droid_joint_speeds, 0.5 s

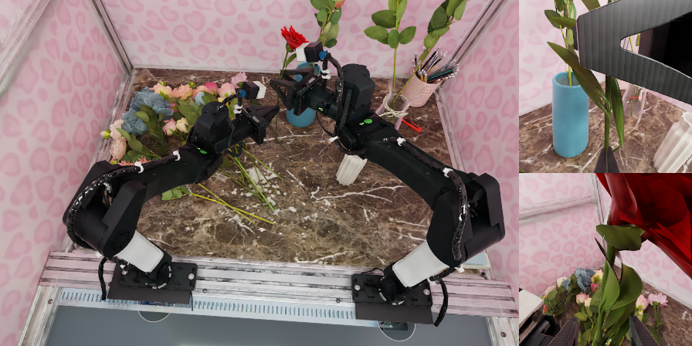R joints 30 94 72 17 -26 6, 403 13 327, 55 83 -8, 81 -56 -16, 41. L joints -30 89 47 37 20 -5, 377 21 247, 64 -76 -8, -75 -65 12, 0. Camera -122 28 871, 46 3 -89, 6 -100 0

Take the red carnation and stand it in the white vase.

[0.00, 0.00, 0.00, 0.00, 0.00, 0.00, 0.56, 0.00, 0.00, 0.00, -0.01, 0.00, 0.00, 1.00]
